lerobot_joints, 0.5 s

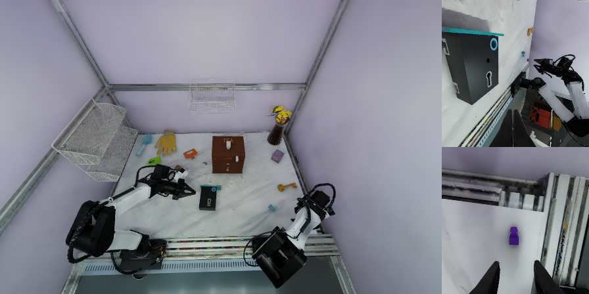R joints -52 53 30 -49 11 28, 91 -465 71, 3 -35 -94, -99 -14 2, 39. L joints -17 81 40 -21 61 -35, 222 79 136, -5 -91 -42, 5 -42 90, 1. Camera -109 -49 904, 63 -2 -78, -3 -100 0
{"right_j1.pos": -52.1, "right_j2.pos": 53.3, "right_j3.pos": 30.4, "right_j4.pos": -49.5, "right_j5.pos": 11.1, "right_j6.pos": 28.3, "right_grip.pos": 41, "left_j1.pos": -17.3, "left_j2.pos": 81.4, "left_j3.pos": 40.4, "left_j4.pos": -20.8, "left_j5.pos": 60.6, "left_j6.pos": -35.5, "left_grip.pos": 1}

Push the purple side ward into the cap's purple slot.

{"right_j1.pos": -52.5, "right_j2.pos": 53.1, "right_j3.pos": 30.3, "right_j4.pos": -49.4, "right_j5.pos": 9.1, "right_j6.pos": 26.5, "right_grip.pos": 41, "left_j1.pos": -16.9, "left_j2.pos": 81.2, "left_j3.pos": 40.4, "left_j4.pos": -16.6, "left_j5.pos": 60.3, "left_j6.pos": -36.3, "left_grip.pos": 2}
